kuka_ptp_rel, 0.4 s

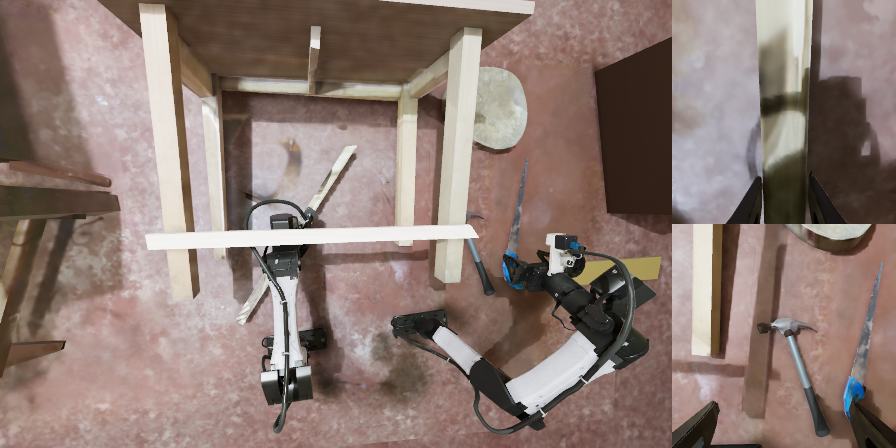R joints -41 91 110 -88 -17 -36, 273 -395 306, 46 -1 -89, -3 -100 0, 92. L joints -2 106 75 -48 10 36, 378 178 66, 18 -17 -97, -63 -78 2, 30. Camera 463 147 944, -8 -11 -99, -11 -99 12

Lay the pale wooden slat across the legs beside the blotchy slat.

L: PTP_REL {A1 10.16, A2 -16.89, A3 0.50, A4 -16.01, A5 7.55, A6 28.38}
L: GRIP(0.0)
